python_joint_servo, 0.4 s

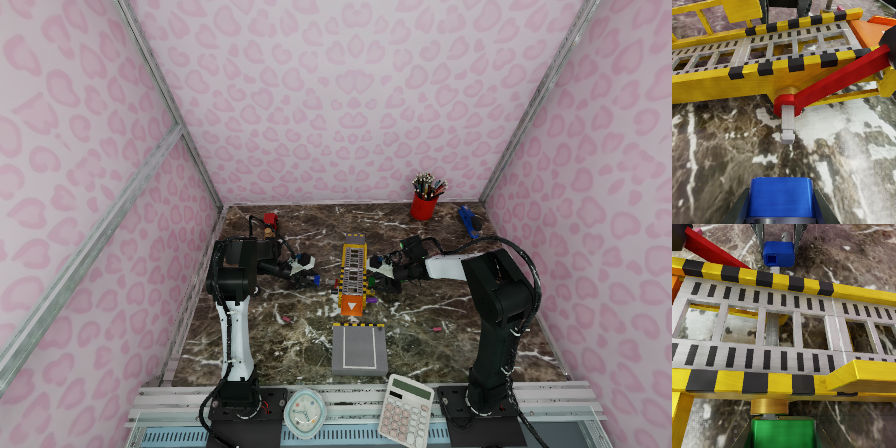R joints 19 113 59 -8 -45 -54, 344 -58 28, 8 77 -63, 99 -11 -1, 38. L joints -1 129 78 -49 64 99, 358 143 24, -10 -89 -44, -100 9 5, 37. Camera -122 59 876, 65 1 -76, -1 -100 -2
right.servo_j([0.325, 1.973, 1.025, -0.147, -0.780, -0.936])
right.gripper.move(0.038)
left.servo_j([-0.022, 2.259, 1.362, -0.850, 1.113, 1.725])
left.gripper.move(0.037)

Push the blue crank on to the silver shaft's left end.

right.gripper.move(0.025)
left.servo_j([-0.059, 2.286, 1.350, -0.760, 1.223, 1.714])
left.gripper.move(0.025)
